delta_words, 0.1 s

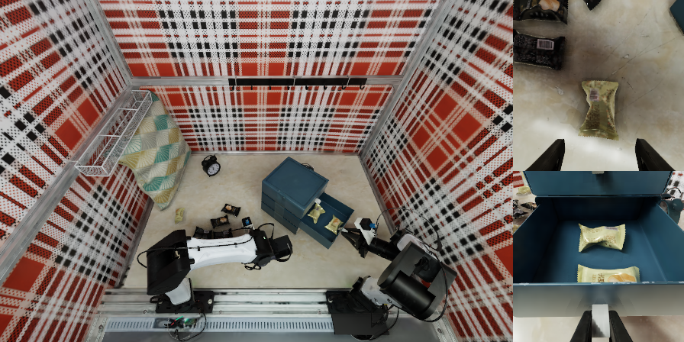R 350 784 338, -70 37 61, 66 1 75, 13. L -17 810 293, -16 87 47, 94 -1 34, 61. Camera 895, 0 77 64, 100 0 0

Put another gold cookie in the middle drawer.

R right 0 close 13 L left 6 down 34 away 20 cw 1 open 1
